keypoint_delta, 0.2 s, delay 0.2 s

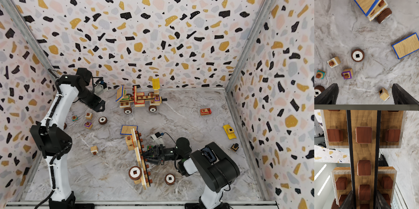R -82 758 315, -99 -1 -11, -1 100 4, 31. L -342 716 584, 13 96 24, 83 3 -56, 79. Camera 907, -2 77 63, 100 3 0

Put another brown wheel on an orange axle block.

R502507496499535503500473498 L466555524507498503494501500
